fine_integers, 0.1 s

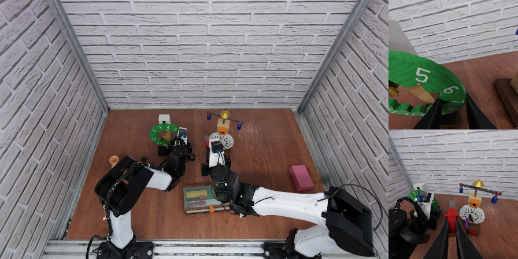R 303 -5 256, 97 20 -13, 20 -98 -1, 13. L 439 117 136, 98 1 -20, -3 -99 -16, 38. Camera -108 50 896, 62 0 -79, 0 -100 0
30325,-498,25626,-22484,-2223,-19788,1271,43879,11663,13606,-23481,1827,-19170,3814

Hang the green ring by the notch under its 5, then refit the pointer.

30325,-500,25623,-22485,-2229,-19791,0,43917,12042,16012,-24579,-723,-20458,2672
